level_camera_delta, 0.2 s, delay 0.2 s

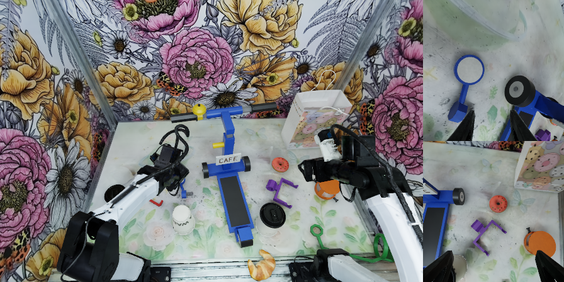R 343 597 394, -14 74 65, 98 1 21, 94. L -123 750 446, 17 83 53, 64 -50 59, 42. Camera 860, 0 77 64, 100 0 0

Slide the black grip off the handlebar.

R500500500500500500500 L508457525540478483508
